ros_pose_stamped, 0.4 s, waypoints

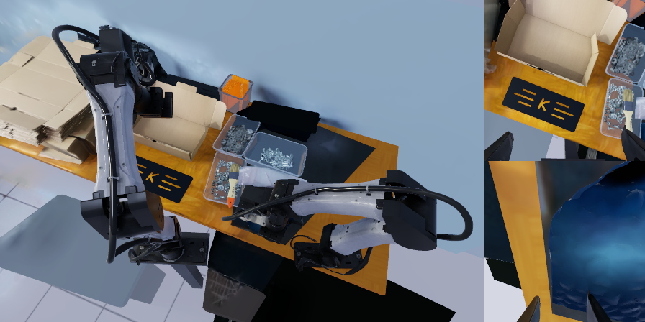R 58 -65 32, 0 -2 -100, 94 -34 1, 37. L 275 275 306, 46 -1 -89, 2 -100 2, 92. Camera -195 40 836, 53 -1 -85, 3 -100 3
right_pose: {position: {x: 0.0581, y: -0.0645, z: 0.0322}, orientation: {x: 0.820, y: 0.572, z: -0.004, w: 0.007}}
right_gripper: {position: 0.0369}
left_pose: {position: {x: 0.2750, y: 0.2753, z: 0.3059}, orientation: {x: 0.972, y: 0.012, z: 0.235, w: 0.007}}
left_gripper: {position: 0.0918}

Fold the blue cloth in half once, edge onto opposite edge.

right_pose: {position: {x: 0.0578, y: -0.0656, z: 0.0232}, orientation: {x: 0.819, y: 0.573, z: -0.007, w: 0.008}}
right_gripper: {position: 0.0360}
